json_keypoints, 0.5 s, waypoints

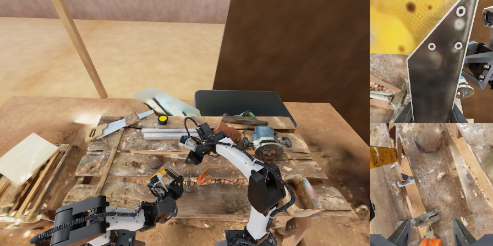R 339 -34 137, 2 56 -83, 90 -37 -22, 50. L 229 17 123, 90 -37 -24, 6 -45 89, 39. Camera -42 4 869, 65 -2 -76, 0 -100 3
{"right": {"points": [336.6, -101.5, 235.7, 307.6, -21.1, 144.5, 371.0, -46.8, 128.7]}, "left": {"points": [121.7, 61.0, 152.0, 231.1, 3.6, 148.9, 227.8, 30.2, 96.7]}}

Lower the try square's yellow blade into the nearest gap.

{"right": {"points": [281.1, -52.0, 257.4, 257.6, 31.5, 167.5, 320.2, 5.5, 153.7]}, "left": {"points": [122.1, 72.7, 128.7, 230.3, 23.3, 109.9, 229.4, 32.1, 91.9]}}
